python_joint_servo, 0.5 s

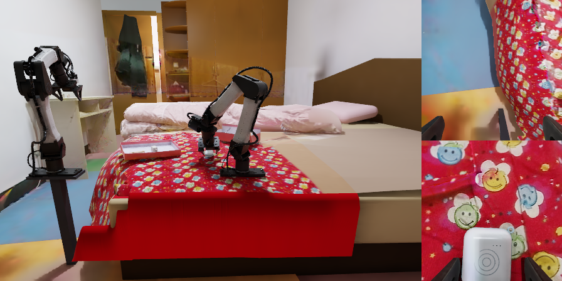R joints 54 75 30 -27 31 50, 209 -270 28, 58 -8 -81, -5 -100 7, 62. L joints 13 78 99 -84 6 12, 275 455 307, 47 0 -88, -2 -100 -1, 94. Camera -961 -251 404, 97 -2 -26, -2 -100 0
right.servo_j([0.940, 1.300, 0.528, -0.474, 0.537, 0.880])
right.gripper.move(0.062)
left.servo_j([0.219, 1.353, 1.732, -1.474, 0.098, 0.215])
left.gripper.move(0.094)

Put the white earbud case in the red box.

right.servo_j([0.919, 1.315, 0.521, -0.428, 0.522, 0.862])
right.gripper.move(0.036)
